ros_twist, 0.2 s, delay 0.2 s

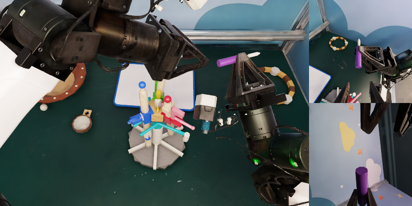R 302 -159 388, 82 26 51, -49 -14 86, 12. L 284 -66 419, 17 -88 -45, -92 -31 24, 34. Camera 4 10 703, 54 -1 -84, -1 -100 1

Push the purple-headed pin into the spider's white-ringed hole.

right_twist: {linear: {x: 0.004, y: 0.000, z: -0.007}, angular: {x: -0.03, y: 0.01, z: 0.01}}
right_gripper: {position: 0.000}
left_twist: {linear: {x: -0.001, y: -0.003, z: -0.005}, angular: {x: 0.00, y: 0.00, z: 0.00}}
left_gripper: {position: 0.033}
